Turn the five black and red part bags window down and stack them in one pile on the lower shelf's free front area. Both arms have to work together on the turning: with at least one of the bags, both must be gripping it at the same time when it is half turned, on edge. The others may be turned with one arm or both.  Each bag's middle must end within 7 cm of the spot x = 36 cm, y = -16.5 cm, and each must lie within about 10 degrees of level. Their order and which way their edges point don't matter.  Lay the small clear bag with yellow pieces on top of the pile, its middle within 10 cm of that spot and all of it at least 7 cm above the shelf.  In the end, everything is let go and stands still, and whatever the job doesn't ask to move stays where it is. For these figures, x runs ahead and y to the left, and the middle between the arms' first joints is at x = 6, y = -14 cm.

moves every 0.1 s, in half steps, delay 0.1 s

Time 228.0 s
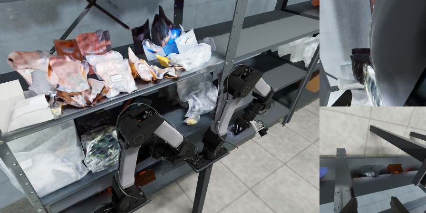C538 R606712462464592485435463433045 L492693434440523577515597483059

L512502462491502499500
L523500450487506498500
L542492464477510501500
L556484483472510502500
L562458543475498490500
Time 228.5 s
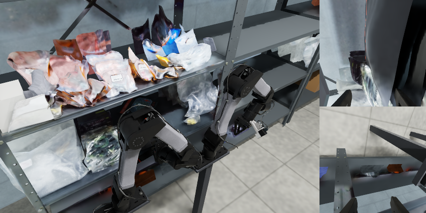C538 R606712462464592485435463433045 L497693428446527580516596478059

L563436588478488480500
L547436632485480480500
L530452657489478480500
L519496665489482495500
L519536669488484504500
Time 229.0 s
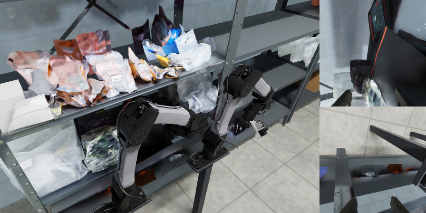C538 R606712462464592485435463433045 L507677453442539572535591479059

L519562669490488508500
L518572671493488507500
L510584668494492505500
L503592668497494505500
L489604653492498504500
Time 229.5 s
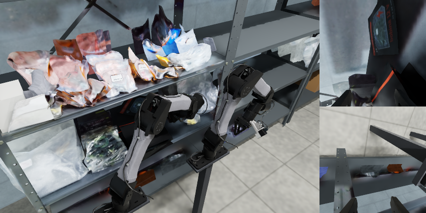C538 R606712462464592485435463433045 L508687482434538564532592478059

L483612644491500503500
L481598611491502499500
L485584585491504496500
L493562556497506498500
L501546544504506498500
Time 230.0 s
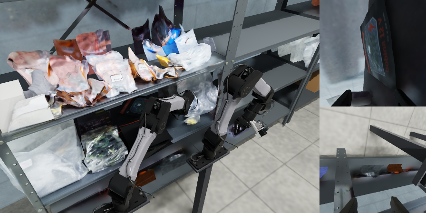C538 R606712462464592485435463433045 L501701504430539560529592474059

L500546539507506500500
L494558533508504503500
L490572522
L487578518
L487572515500498503500
